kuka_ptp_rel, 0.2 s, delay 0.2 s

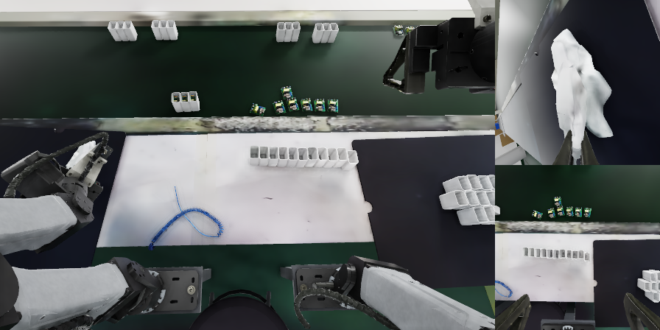R joints -12 77 98 -85 -7 -11, 271 -237 354, 46 3 -89, 2 -100 -2, 93. L joints 39 90 17 30 -4 74, 244 414 51, 52 51 -68, -32 -62 -71, 8. Camera 50 4 602, 37 -1 -93, -2 -100 1

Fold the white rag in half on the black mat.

L: PTP_REL {A1 -0.03, A2 -0.01, A3 0.01, A4 0.21, A5 -0.25, A6 -0.09}
L: GRIP(24.1)
